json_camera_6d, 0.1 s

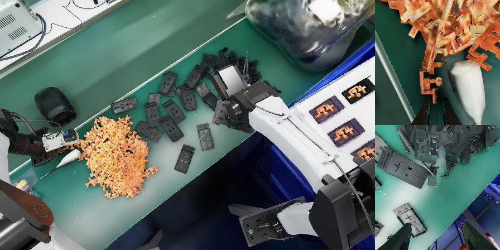R 134 -15 724, 5 12 99, 96 26 -8, 67. L -406 80 775, 26 20 94, 32 90 -28, 18. Camera 779, 0 -28 -96
{"right": {"position": [0.134, -0.015, 0.724], "rotation": [0.269, -0.958, 0.104, 0.962, 0.261, -0.085], "gripper": 0.067}, "left": {"position": [-0.406, 0.080, 0.775], "rotation": [0.910, -0.378, -0.170, 0.323, 0.904, -0.280], "gripper": 0.018}}

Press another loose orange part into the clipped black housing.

{"right": {"position": [0.134, -0.015, 0.724], "rotation": [0.269, -0.958, 0.103, 0.962, 0.261, -0.086], "gripper": 0.068}, "left": {"position": [-0.406, 0.081, 0.778], "rotation": [0.910, -0.379, -0.169, 0.322, 0.902, -0.287], "gripper": 0.002}}
